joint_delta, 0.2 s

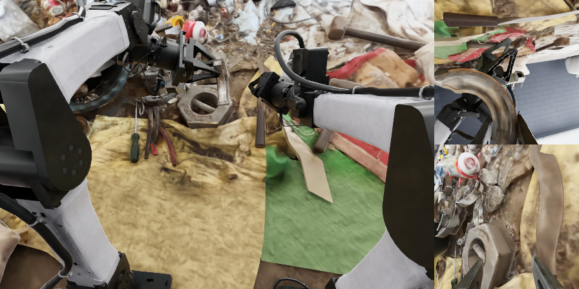R joints 10 108 64 6 -20 38, 486 -66 107, 66 47 -58, -3 -75 -66, 51. L joints -2 117 100 -50 62 -107, 446 47 215, 17 -88 -44, 98 12 15, 26. Camera 50 -8 570, 49 8 -87, 8 -100 -4

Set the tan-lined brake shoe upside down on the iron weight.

R481445412610373562501 L501486499499535479474
